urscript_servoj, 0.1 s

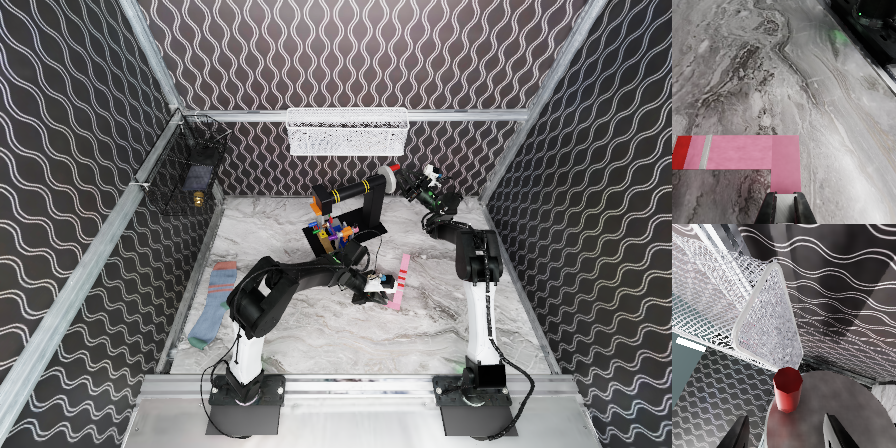R joints 2 145 102 73 -45 102, 621 -166 247, 60 72 35, 34 16 -92, 45. L joints -43 112 68 -15 48 52, 232 -80 85, -25 -78 -58, -95 31 -1, 11. Camera -125 62 900, 63 0 -78, 0 -100 0
servoj([0.0333, 2.5345, 1.7789, 1.2674, -0.7767, 1.7802]) # right
rq_move(133) # right
servoj([-0.7473, 1.9463, 1.1808, -0.2703, 0.8351, 0.9142]) # left
rq_move(225) # left

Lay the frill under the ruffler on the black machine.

rq_move(135) # right
servoj([-0.7480, 1.9158, 1.1153, -0.2272, 0.7944, 0.8777]) # left
rq_move(255) # left
